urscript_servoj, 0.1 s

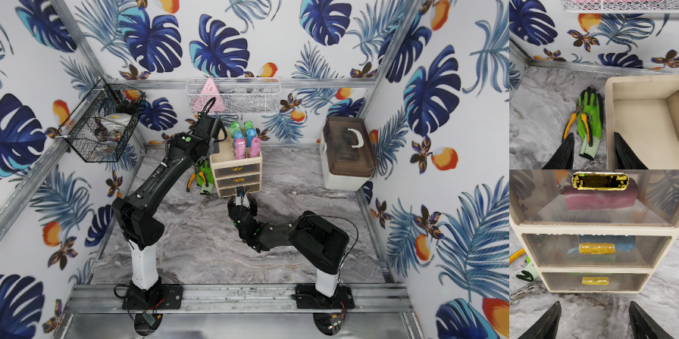R joints 56 104 46 36 45 14, 347 -1 121, 95 16 -27, 17 -99 2, 67. L joints -29 115 125 -58 -33 -25, 490 138 293, 75 22 -63, 20 -98 -11, 39. Camera -116 -58 886, 62 0 -78, 0 -100 0
servoj([0.9825, 1.8084, 0.8033, 0.6339, 0.7797, 0.2433]) # right
rq_move(74) # right
servoj([-0.5108, 2.0119, 2.1845, -1.0072, -0.5831, -0.4305]) # left
rq_move(149) # left

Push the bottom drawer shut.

servoj([0.9810, 1.7808, 0.8028, 0.6052, 0.7757, 0.2459]) # right
rq_move(73) # right
servoj([-0.5218, 1.9268, 2.1709, -0.9729, -0.5601, -0.4473]) # left
rq_move(148) # left
